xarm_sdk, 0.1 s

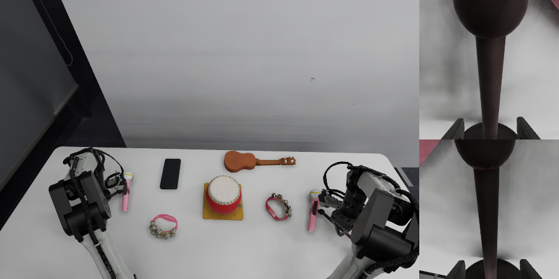R 246 -430 52, -31 -10 -94, 50 -86 -8, 51. L 319 494 42, -26 21 -94, -67 -75 2, 51. Camera -50 38 840, 67 2 -74, 3 -100 0
right.set_servo_cartesian([246.3, -430.3, 52.4, -175.2, 18.6, 31.7])
right.set_gripper_position(458)
left.set_servo_cartesian([318.6, 493.7, 41.7, 179.0, 19.3, -42.0])
left.set_gripper_position(459)

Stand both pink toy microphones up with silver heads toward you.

right.set_servo_cartesian([239.8, -432.5, 43.0, -174.8, 19.3, 33.0])
right.set_gripper_position(454)
left.set_servo_cartesian([315.4, 496.6, 43.9, 179.8, 19.1, -42.5])
left.set_gripper_position(457)
